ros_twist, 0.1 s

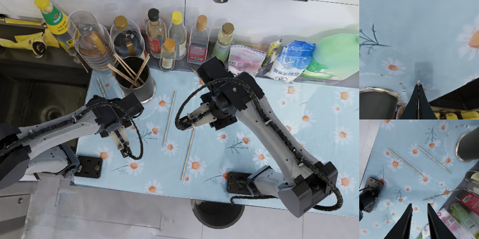R 176 -121 176, -7 18 -98, 86 51 3, 30. L 151 177 31, 11 11 -99, -51 86 4, 3. Camera -8 -53 1021, 19 2 -98, 11 -99 0

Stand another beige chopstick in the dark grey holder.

right_twist: {linear: {x: 0.000, y: 0.070, z: -0.105}, angular: {x: -0.17, y: -0.19, z: 0.90}}
right_gripper: {position: 0.031}
left_twist: {linear: {x: -0.009, y: -0.106, z: 0.281}, angular: {x: -0.47, y: 0.17, z: 1.12}}
left_gripper: {position: 0.000}
